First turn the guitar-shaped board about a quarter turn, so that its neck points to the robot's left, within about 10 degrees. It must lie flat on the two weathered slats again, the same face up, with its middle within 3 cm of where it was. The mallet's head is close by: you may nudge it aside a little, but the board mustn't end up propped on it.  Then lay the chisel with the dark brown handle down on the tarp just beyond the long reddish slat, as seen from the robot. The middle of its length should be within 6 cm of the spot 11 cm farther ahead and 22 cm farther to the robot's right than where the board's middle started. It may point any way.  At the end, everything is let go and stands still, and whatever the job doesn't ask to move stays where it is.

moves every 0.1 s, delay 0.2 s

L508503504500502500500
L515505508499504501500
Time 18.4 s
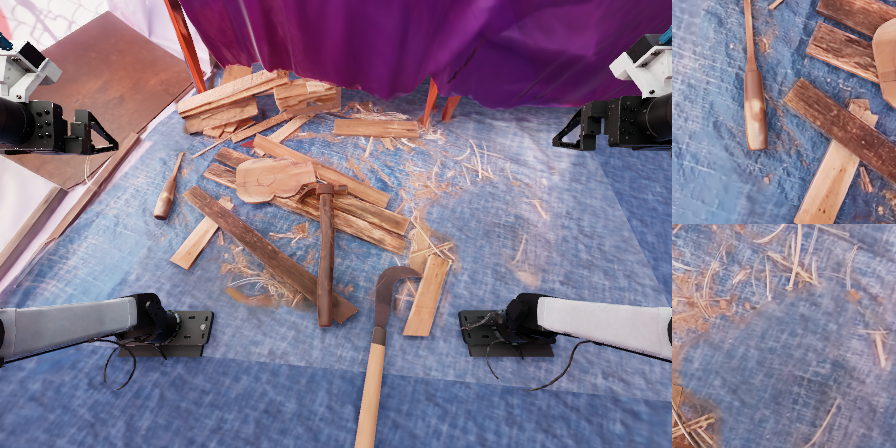C563 R607579329500588548600501499095 L392581330500589545600501499094

L537514519498511501500
L553520529498515502500
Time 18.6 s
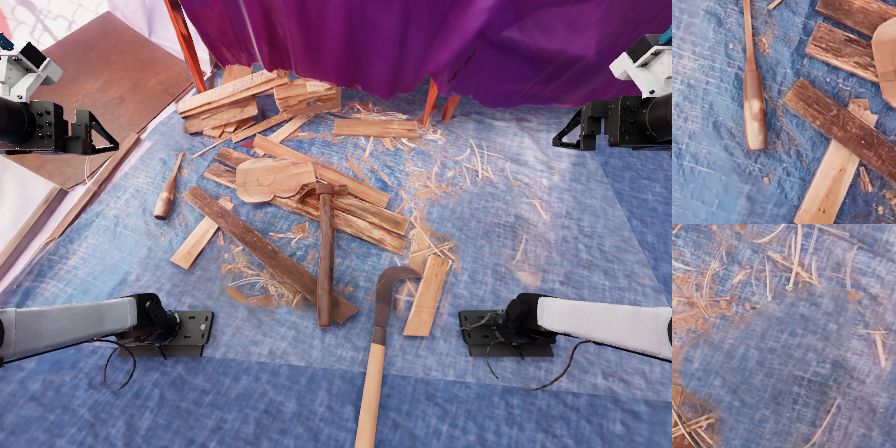C563 R607579329500588548600501499095 L393581330500589545600501498094

L563527536497518502500
L563528539498518502500
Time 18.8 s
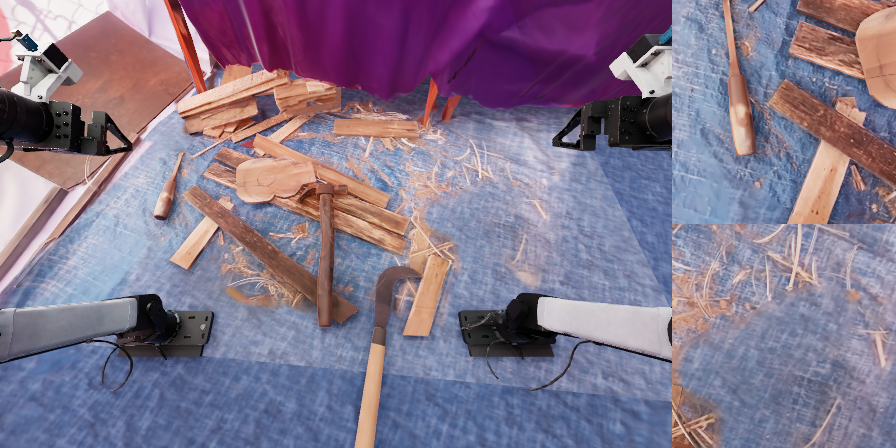C563 R607579329500588548600501499095 L400583332503590543599502489094

L561527541499518503500
L562527541500520503500
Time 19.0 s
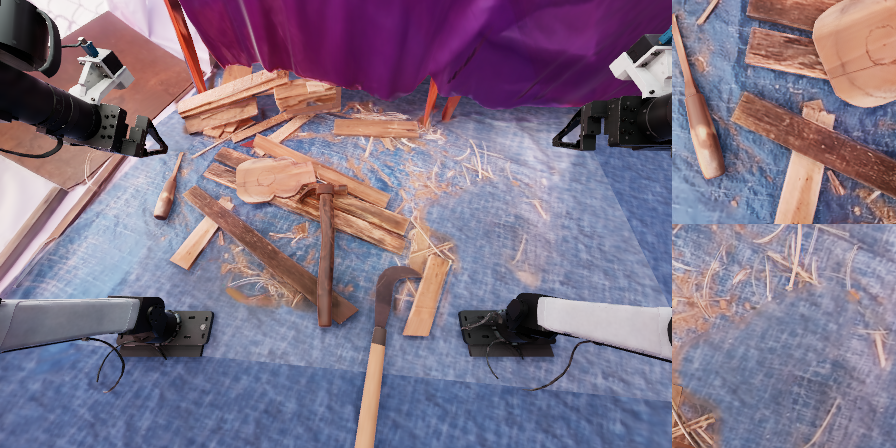C563 R607579329500588548600501499095 L412588337508592539597502476094

L564527540500522503500
L566523542501525502500
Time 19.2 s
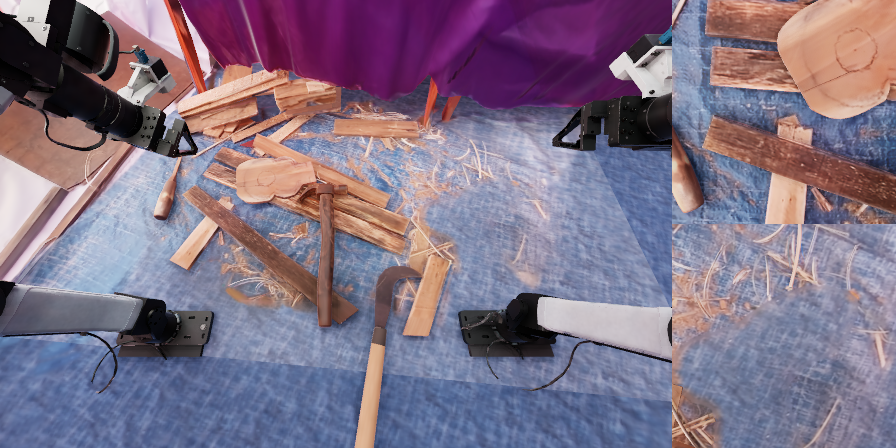C563 R607579329500588548600501499095 L422594342511593535594502465094

L566522542502529502500
L567524540501532502500
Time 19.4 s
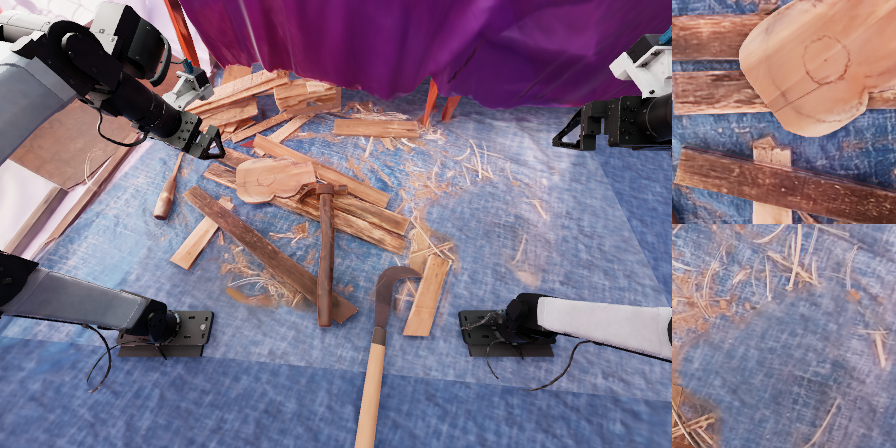C563 R607579329500588548600501499095 L432600347513594530589502454094

L567530536499537502500
L567534532497540502500
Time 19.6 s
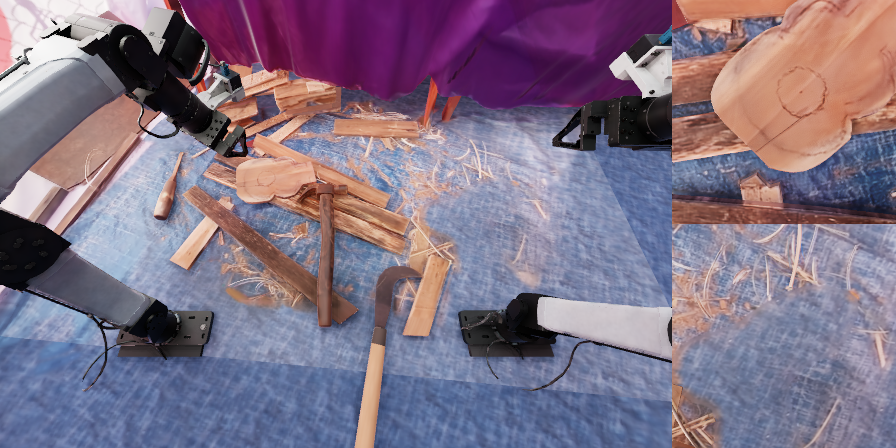C563 R607579329500588548600501499095 L442605354515595528582504442094

L561538525495544502500
L554540517493546503500
